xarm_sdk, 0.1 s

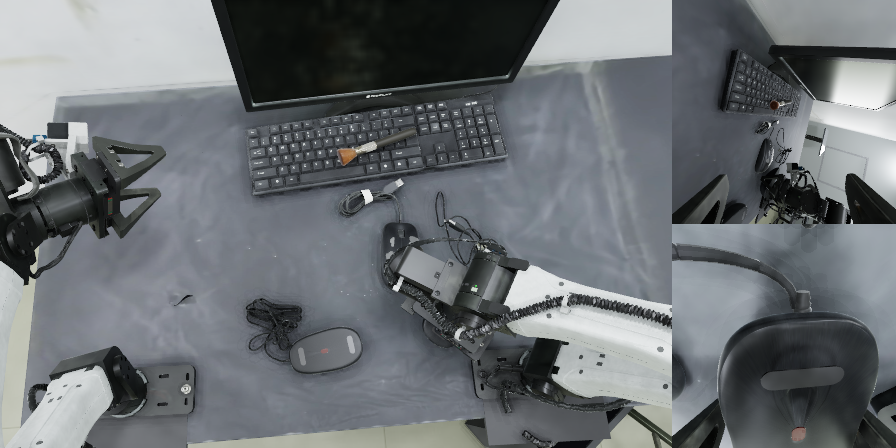R 81 -168 21, 0 1 -100, -64 -77 -1, 80. L 265 224 196, 51 -75 -43, 26 -34 90, 83. Camera -16 -2 821, 31 -1 -95, -5 -100 0
right.set_servo_cartesian([81.3, -168.5, 21.3, -179.6, 0.2, -39.8])
right.set_gripper_position(721)
left.set_servo_cartesian([265.2, 224.1, 196.3, 115.4, 1.0, 34.8])
left.set_gripper_position(750)

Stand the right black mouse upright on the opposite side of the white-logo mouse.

right.set_servo_cartesian([79.4, -172.2, 19.9, -180.6, 0.3, -39.8])
right.set_gripper_position(727)
left.set_servo_cartesian([265.2, 224.2, 196.0, 115.4, 0.9, 34.8])
left.set_gripper_position(761)
